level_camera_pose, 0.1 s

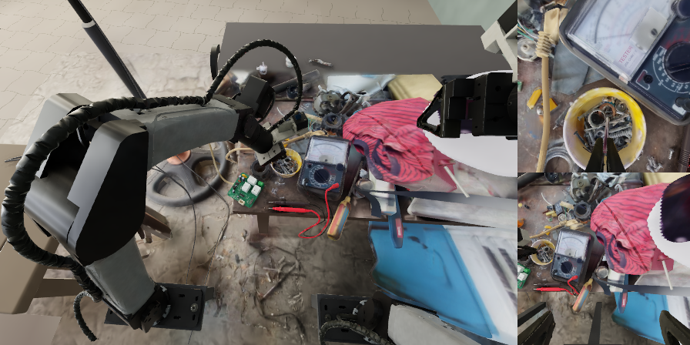R 282 241 202, 3 87 49, 100 -1 -5, 93. L 55 496 308, 57 82 10, 29 -8 -96, 5. Camera 564, -2 89 46, 100 2 0
R570560301503587549600499495093 L514624327557582510529492404005

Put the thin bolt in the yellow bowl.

R570560300 L518624324550578537561499421000
